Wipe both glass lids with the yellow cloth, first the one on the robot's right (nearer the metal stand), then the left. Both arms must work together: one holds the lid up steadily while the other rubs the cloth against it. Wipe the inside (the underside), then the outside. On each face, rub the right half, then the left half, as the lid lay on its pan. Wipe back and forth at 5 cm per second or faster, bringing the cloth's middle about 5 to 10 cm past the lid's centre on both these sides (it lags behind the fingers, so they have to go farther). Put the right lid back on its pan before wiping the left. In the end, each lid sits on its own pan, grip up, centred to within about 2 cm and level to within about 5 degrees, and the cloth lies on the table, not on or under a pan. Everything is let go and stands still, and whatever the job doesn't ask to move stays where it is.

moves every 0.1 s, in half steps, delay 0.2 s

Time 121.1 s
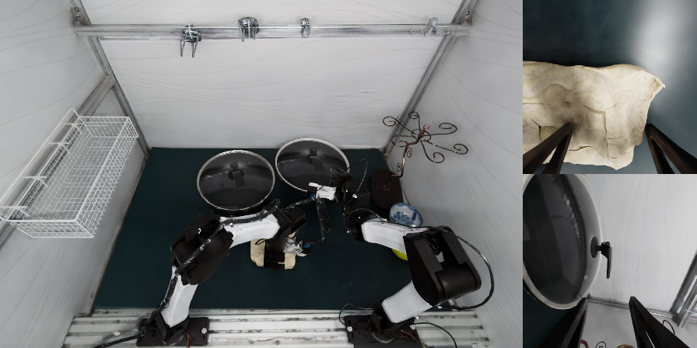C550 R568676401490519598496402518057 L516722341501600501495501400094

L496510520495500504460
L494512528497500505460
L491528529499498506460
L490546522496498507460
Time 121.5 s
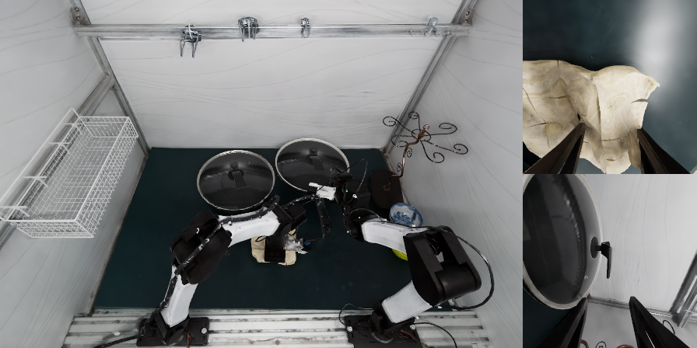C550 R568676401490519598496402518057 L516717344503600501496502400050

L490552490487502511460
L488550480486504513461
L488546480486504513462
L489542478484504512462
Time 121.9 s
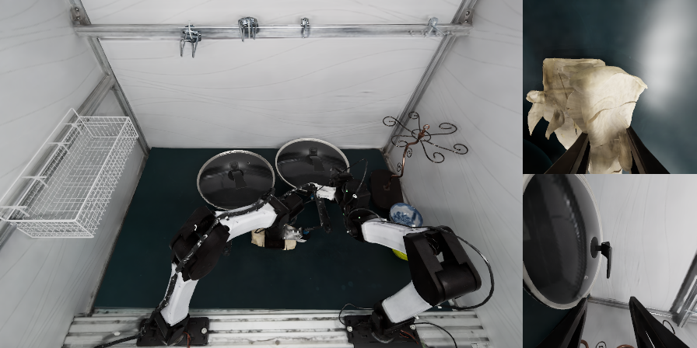C550 R568676401490519598496402518057 L516717352505600507499507400039

L489536478484504512490
L489530474484504512490
L488530468484504512490
L488528464484506512490
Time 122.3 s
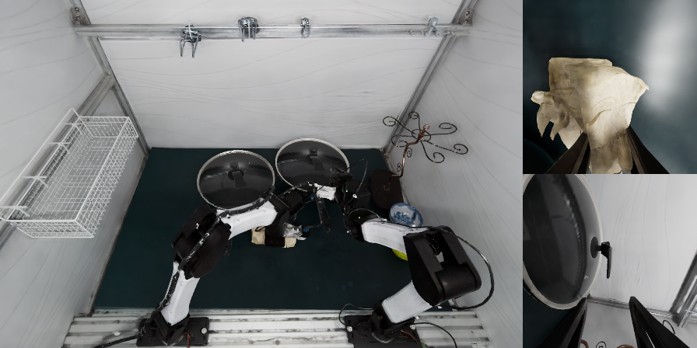C550 R568676401490519598496402518057 L517717354505600507499507400039

L487528461484506512490
L487528461484506512490
L487528461484506512490
L487528461484506512490
L487528461484506512490
L487528461484506512490
L488528459484506512490
L488528459483506511490
L488528459483504511490
L488528459483506511490
L488528459483506511490
L500500500500500500490
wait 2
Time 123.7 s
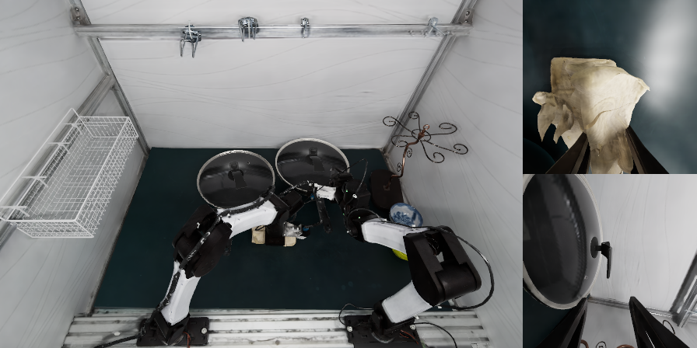C550 R568676401490519598496402518057 L517718355505600508499508400038

L500502491
L501502489
L500502488
L499502490
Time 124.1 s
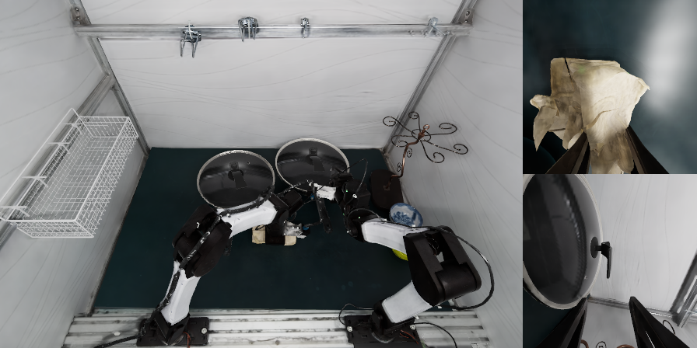C550 R568676401490519598496402518057 L517718356506599509500509400038

L498502492
L498502492
L498500492
L498500492
L498502492
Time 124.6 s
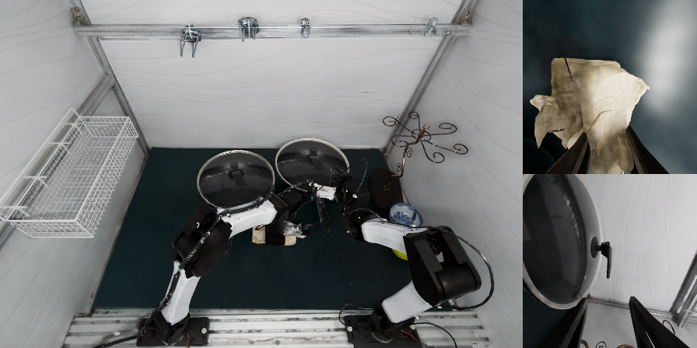C550 R568676401490519598496402518057 L517718356506599509500509400038

L498500492
L498500492
L498500492
L495504488495502504514
L493508483493502505510
L493512480492502507508
L499506490495502502500
L505492507
L507490508
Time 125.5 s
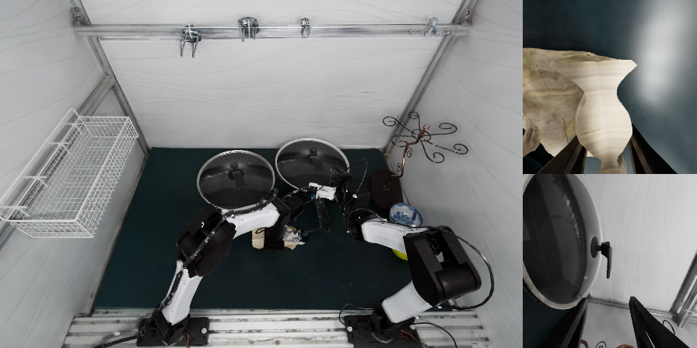C550 R568676401490519598496402518057 L515721351500600502498502400047

L506490510
L506490510
L506490510
L506490510
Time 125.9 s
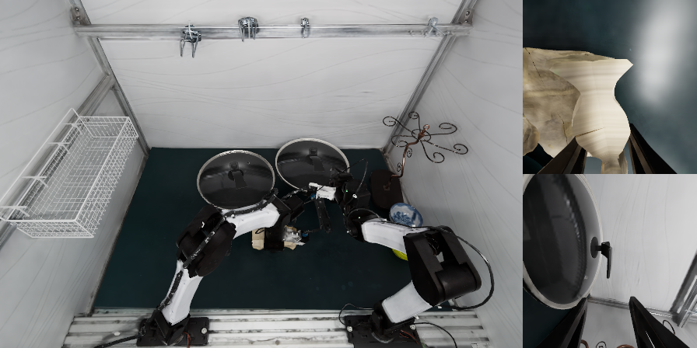C550 R568676401490519598496402518057 L515721351500600502497502400047

L506490510
L506490510
L506490510
L508490511
L509490509
L510490508
L509490509
L508492507
L508492507
L506492506
L506492506
L503494506
L499494506
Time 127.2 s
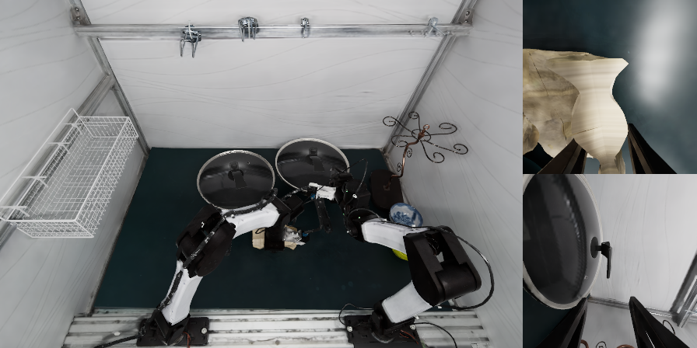C550 R568676401490519598496402518057 L516721351502600501497501400047

L495496504
L495496502
L495496502
L495498502
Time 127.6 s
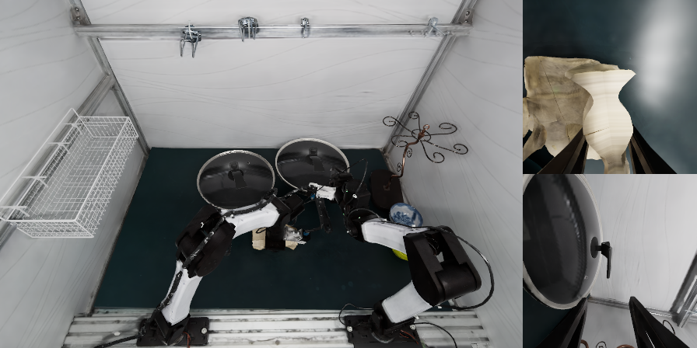C550 R568676401490519598496402518057 L517720351504600502497503400047

L495500502
L495502502
L496500500
L496500500
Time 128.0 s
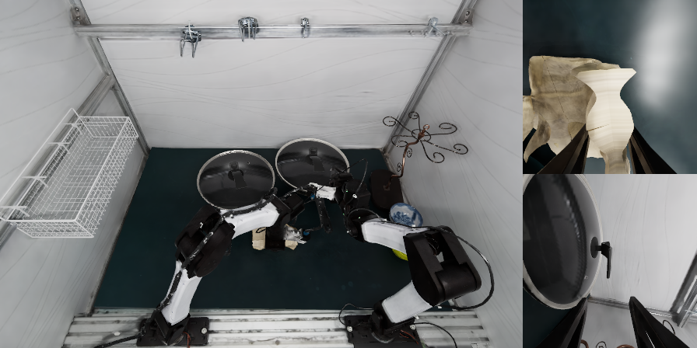C550 R568676401490519598496402518057 L517720352504600503497503400047

hold
hold
hold
hold
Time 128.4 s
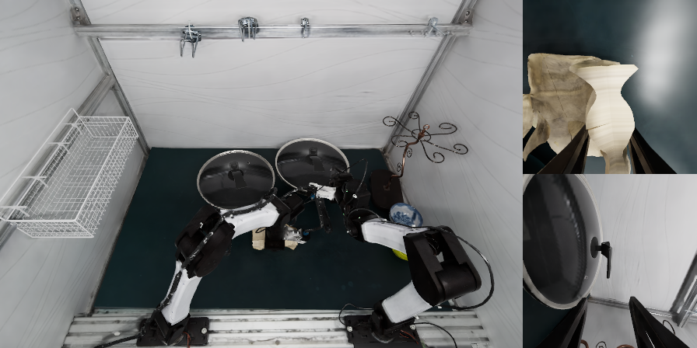C550 R568676401490519598496402518057 L516720351503600503497503400047

hold
hold
L499506497495502504460
L498510495489502508460
L498514492486502508474
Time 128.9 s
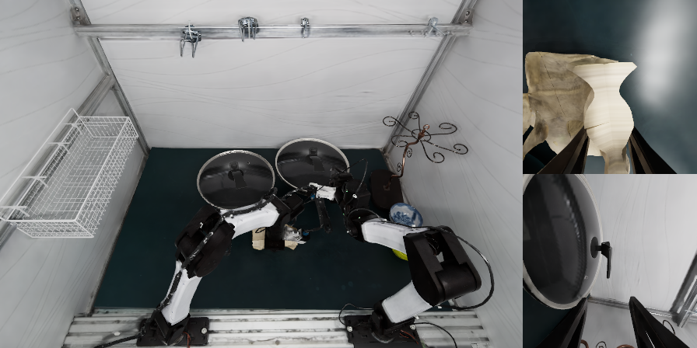C550 R568676401490519598496402518057 L516720351502600503497503400027

L497524489486502508490
L492532485486502508492
L494530485487502507492
L493528487490502506492
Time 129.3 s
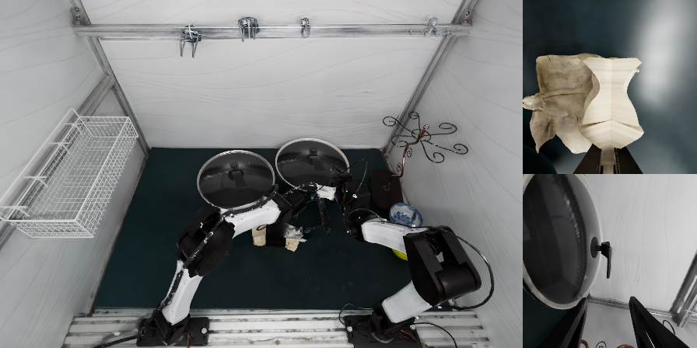C550 R568676401490519598496402518057 L516718352501600502497502400009

L495528488490502506492
L495528488491502504492
L497524489491500504492
L499516490492500502492
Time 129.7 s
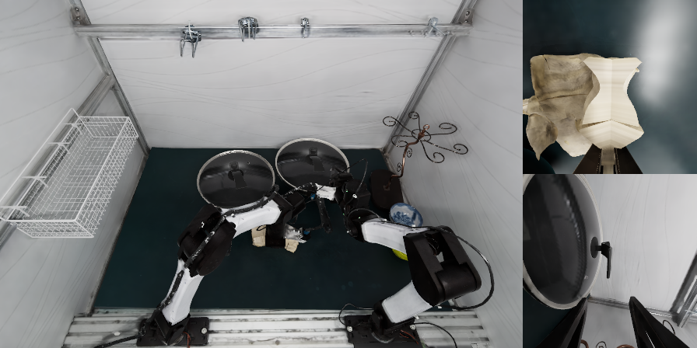C550 R568676401490519598496402518057 L516720351500600500496500400009

L499514490494500503492
L498514492
L498514492
L498514492
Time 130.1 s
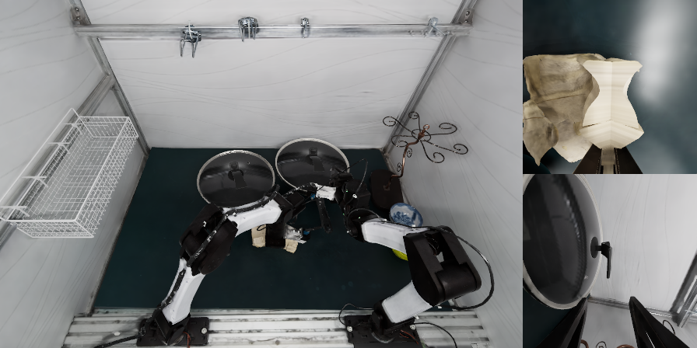C550 R568676401490519598496402518057 L516720352499600499496499400009

L498514492
L497514494
L497514494
L497514494
L497514494
L497514494
L497514494
R486502517500506500500 L497484494
R474504536500514500500 L496454495
R462506552500520500500 L497424494
R474500547502520501500 L496426495
R487500545502518501500 L496410498505500496492
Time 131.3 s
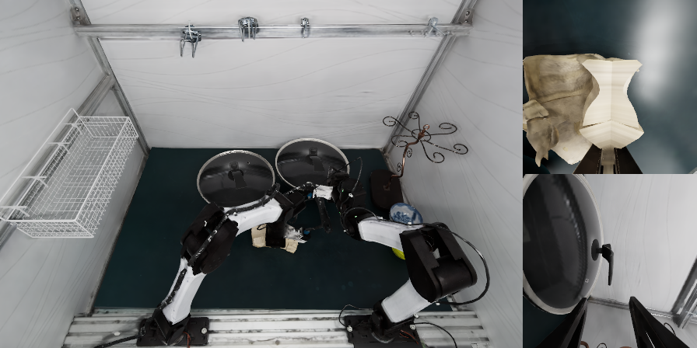C550 R563678404492519598496402519057 L516717351498600496496496400009

R496500545502514501500 L492400498509498491492
R488504555502510501500 L493378501514498487492
R489504542 L498382504515498485492
R483506543 L497372505521496477492
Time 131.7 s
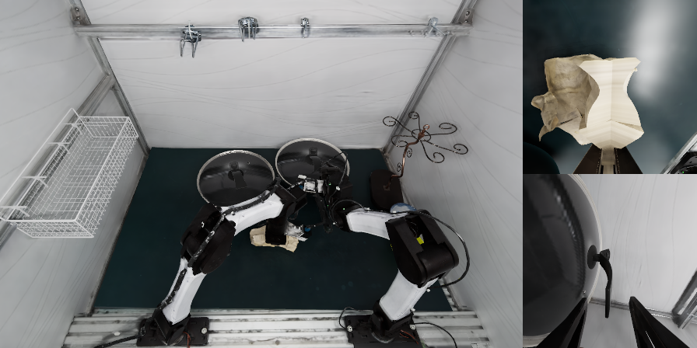C550 R561678410498519598497402519057 L515712350496600494497493400009

R481506547 L492372502527494471492
R476508557 L487368500529492468492
R482508541 L484362500534490464492
R490506522 L487364507535486460492
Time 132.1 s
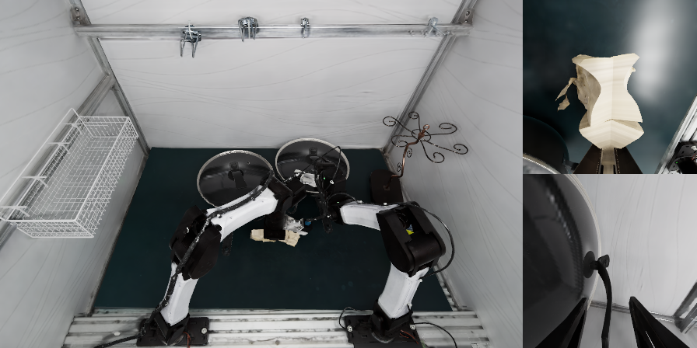C550 R558679418499518598497402518057 L514697348504600499496500400009

R497504510 L487374507534486462492
R498500508 L488376509535486460492
R498500508 L488376509536486458492
R497500510 L486380508535486457492
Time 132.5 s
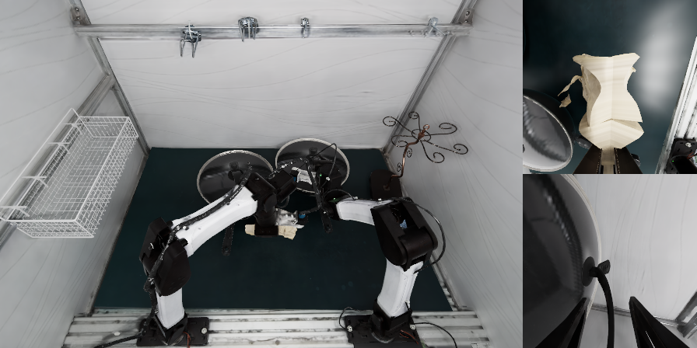C550 R557680420499519598497402519057 L510682346517598510501510401009

R498500508 L478378506537484454492
R497502505 L469380503539484453492
L470390504537486457492
L462394502538486455492
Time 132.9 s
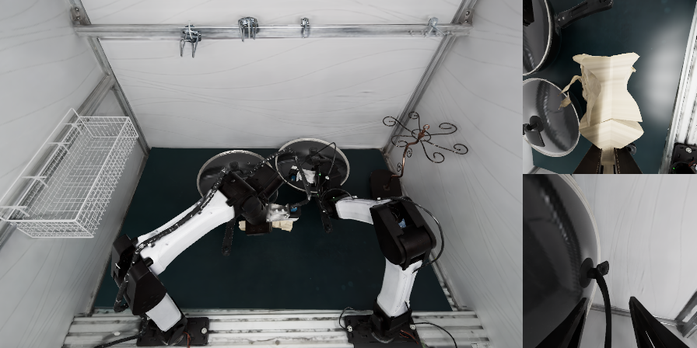C550 R557679421500518598498402518057 L505670344531593522508520402009

L456400501539486453492
L453410499537486457492
L447408496540488456492
L446408495541490454492
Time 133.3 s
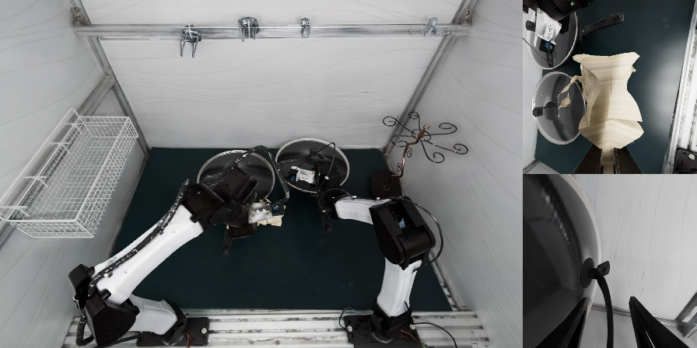C550 R557680421500518598497402518057 L496663341541585533517528406009

L440416492540490456492
L440414490543492455492
L439414487545494456492
L440416488545496459492
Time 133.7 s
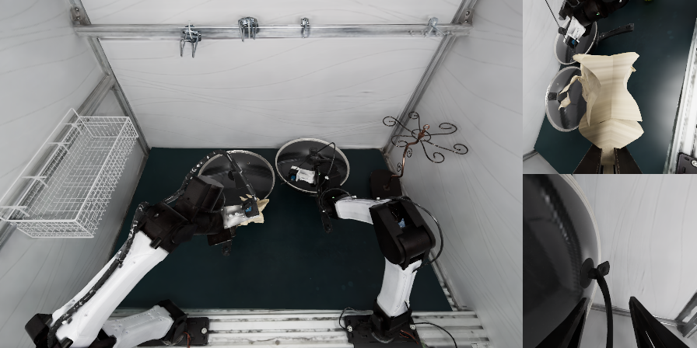C550 R557680421500518598497402518057 L485657339551574544529534410009

L441414484547498460492
L443416478548500462492
L450420475547504464492
L474428477541510475492
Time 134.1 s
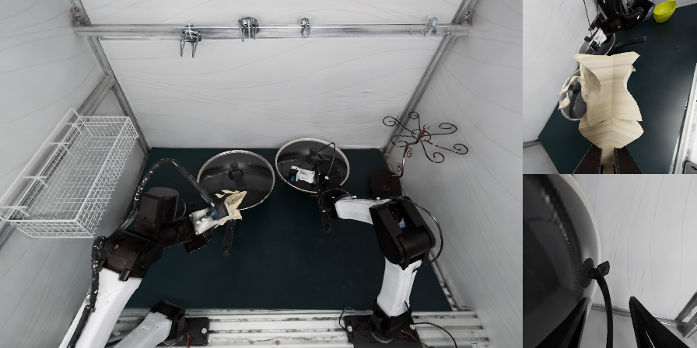C550 R557680421500518598497402518057 L471651336557558558545538419009

L487438474538516480492
L494446469535516485492
L485452469534510487492
L493456467532512492492
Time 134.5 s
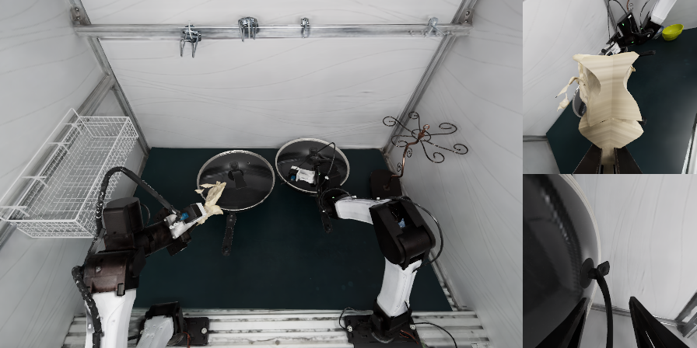C550 R557680421500518598497402518057 L464646336561545565552539424009

L499460468528514495492
L505464471527514496492
L504462475526512498492
L504464475525510500492
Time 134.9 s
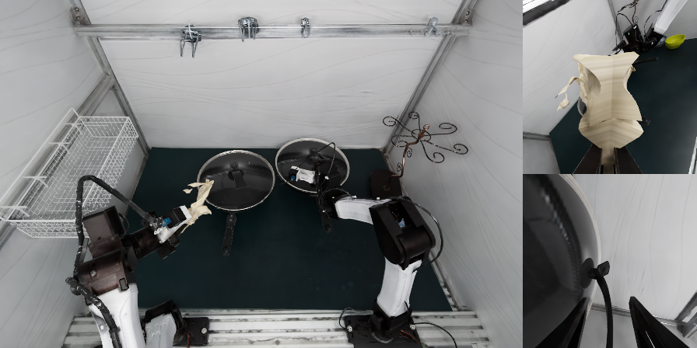C550 R557680421500518598497402518057 L459643334564535568556540427009

L502462476524508502492
L504466477524506502492
L510472478520506504492
L518476480519508506492
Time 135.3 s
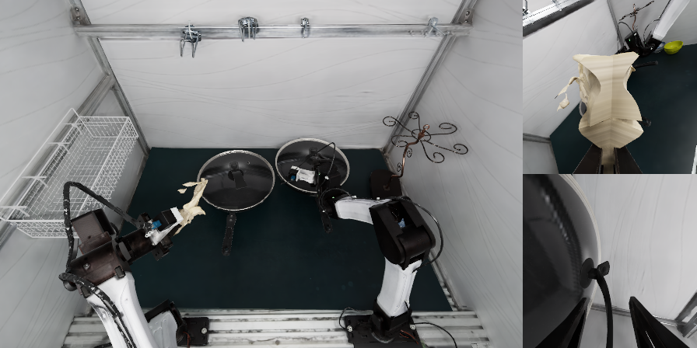C550 R557680421500518598497402518057 L456641333566531569557540428009

L519474483519506508492
L515476485519504508492
L512476486518502510492
L511480488514502508492
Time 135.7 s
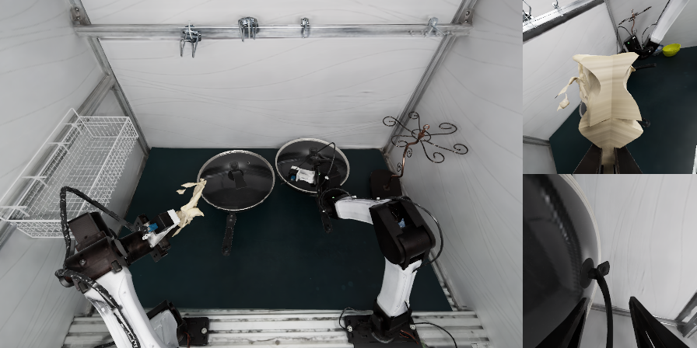C550 R557680421500518598497402518057 L457641332567529568556541428009

L507486492509500505492
L501494498
hold
hold
